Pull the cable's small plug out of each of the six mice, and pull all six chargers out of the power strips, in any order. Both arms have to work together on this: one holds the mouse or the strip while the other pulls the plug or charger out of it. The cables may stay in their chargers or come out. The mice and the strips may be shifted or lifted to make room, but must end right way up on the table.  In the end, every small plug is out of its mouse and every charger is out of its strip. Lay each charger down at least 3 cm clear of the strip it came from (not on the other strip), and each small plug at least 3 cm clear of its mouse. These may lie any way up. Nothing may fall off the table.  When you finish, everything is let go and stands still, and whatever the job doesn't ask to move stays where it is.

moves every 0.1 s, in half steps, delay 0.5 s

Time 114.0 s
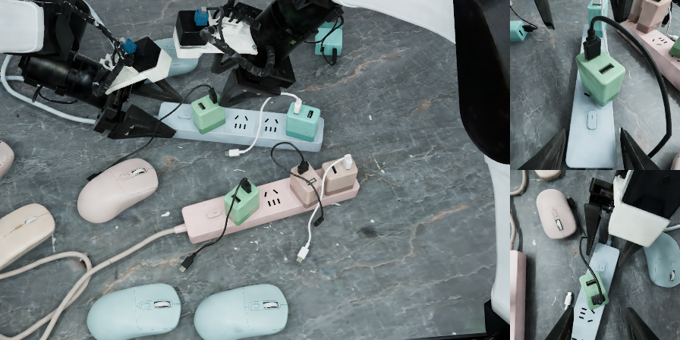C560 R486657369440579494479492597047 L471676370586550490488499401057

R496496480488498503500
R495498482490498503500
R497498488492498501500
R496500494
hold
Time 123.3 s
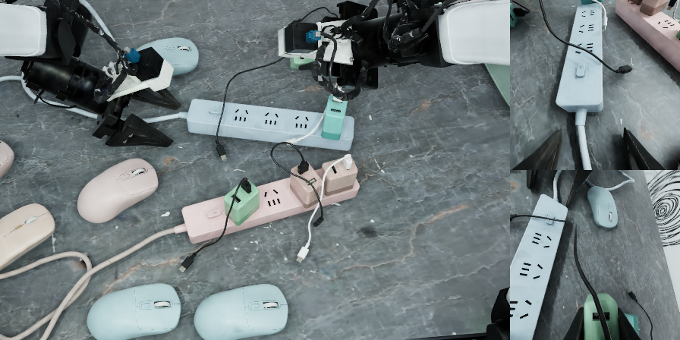C560 R516659385432563538500448586026 L470680370583554489488499401063

R553494536536508497490 L506492502
R567504538539510495490 L504502502
R579504546539516491490 L502504502
R576496554541516485490 L502506500
R562482557541516483490 L502506500
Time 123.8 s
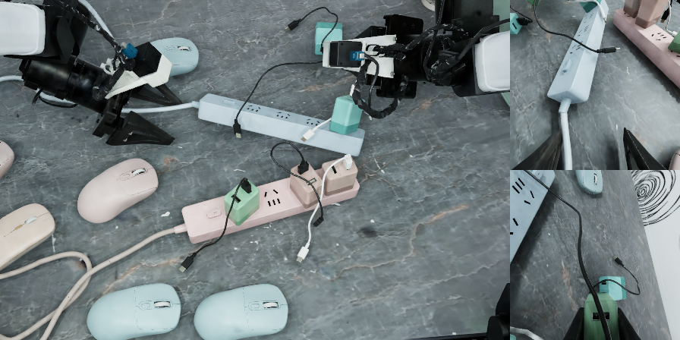C560 R530664389436557553507436577026 L471677369586550489488498401063

R555488561536516481490 L500506500
R551500558528516478490 L500504500
R536508547521512484490 L498504500
R525506540519508489490 L498504500
R515490535517506493490 L498502500
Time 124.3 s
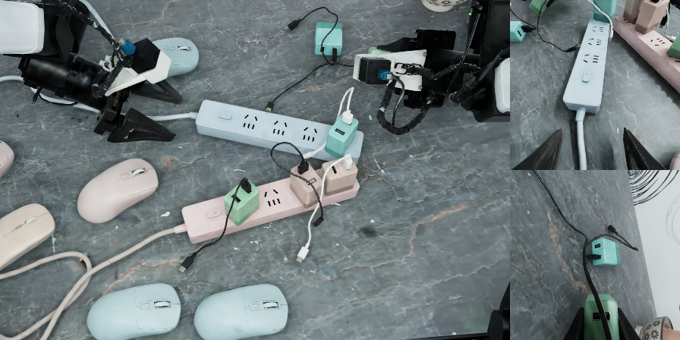C560 R544670394444551565509426566026 L471676370587549489488499401063

R512490525512506495490 L498500500
R511490519508506497490 L504498498
R509490517506506496490 L512498497500500504500
R514480503506506496515 L526498496501500508500
R519472487506506496515 L539498495503500512500
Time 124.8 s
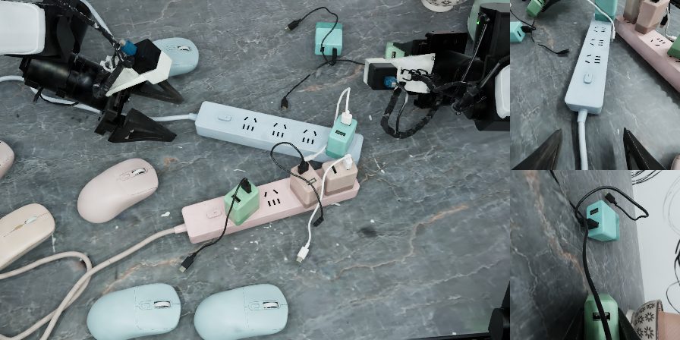C560 R550674399452549573506419558026 L472676370587549489488499401063

R511458463504504498513 L548496498505500518500
R499438442502502500500 L552494502506498521500
R492434455 L538496507507496519500
R471440460492498505500 L540498505507496519500
R454460454477498510500 L544498504507496519500
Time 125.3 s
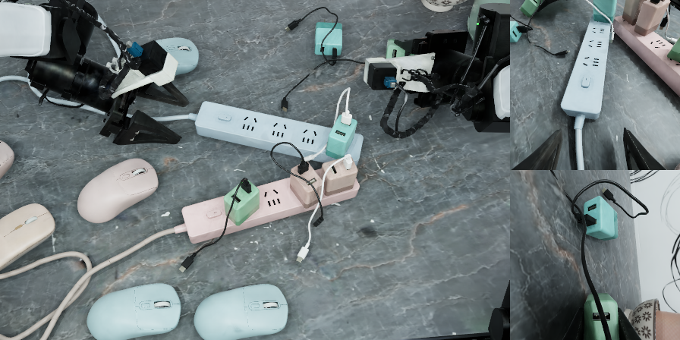C560 R551675400453549574505418557032 L474677368586549488487498401063

R446474449469498512500 L542498503507496517500
R436474445463498515509 L550496502507498517500
R436478443455500516509 L554494504509498519500
R451480458463502513505 L541490511509496515500
R447472458461502515500 L543486514511498515500
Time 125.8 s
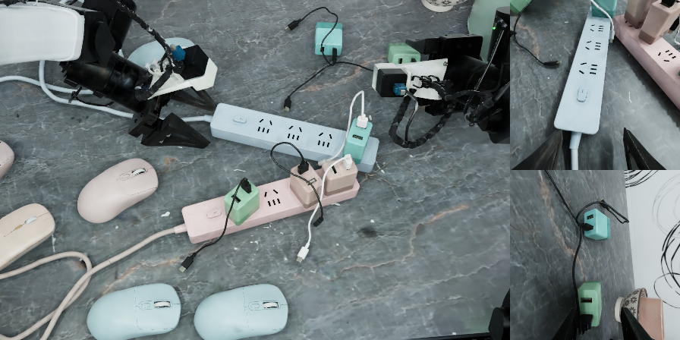C560 R551667391454550573505419558039 L484677367581558487486497401063

R444472453457502517500 L541488513509496515500
R430466442450500520500 L537486515509496513500
R425456438448498522500 L533488513507498509500
R438454429448498524500 L521492512505498506500
R452456424448498524500 L511492513506498504500
